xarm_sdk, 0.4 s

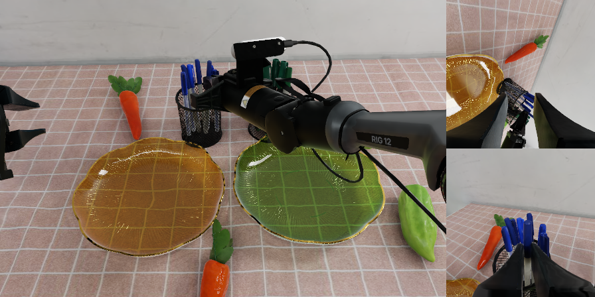R 553 50 140, 81 51 -27, 49 -86 -16, 8. L 399 295 194, 76 -24 -61, 65 19 74, 29. Camera 6 26 517, 71 1 -70, -1 -100 -3
right.set_servo_cartesian([552.8, 50.5, 140.1, -149.2, -71.6, 0.2])
right.set_gripper_position(65)
left.set_servo_cartesian([398.6, 294.6, 194.1, 129.5, 17.3, 86.3])
left.set_gripper_position(243)

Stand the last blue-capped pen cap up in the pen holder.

right.set_servo_cartesian([555.1, 45.3, 127.5, -150.3, -71.5, 0.6])
right.set_gripper_position(196)
left.set_servo_cartesian([398.6, 294.6, 194.1, 129.5, 17.2, 86.2])
left.set_gripper_position(245)
